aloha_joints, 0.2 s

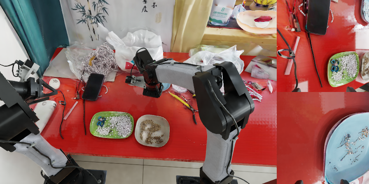R joints 34 109 75 -35 20 -50, 384 -36 58, 46 -9 -89, 87 -15 46, 42. L joints 49 95 76 -83 43 46, 250 348 160, 41 -56 -72, 0 -79 62, 53. Camera -120 3 699, 60 4 -80, 6 -100 0
[0.855, 1.656, 1.329, -1.445, 0.758, 0.803, 0.57, 0.590, 1.904, 1.316, -0.608, 0.346, -0.873, 0.45]

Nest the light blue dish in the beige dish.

[0.855, 1.656, 1.329, -1.445, 0.758, 0.803, 0.58, 0.571, 1.914, 1.281, -0.550, 0.342, -0.904, 0.45]
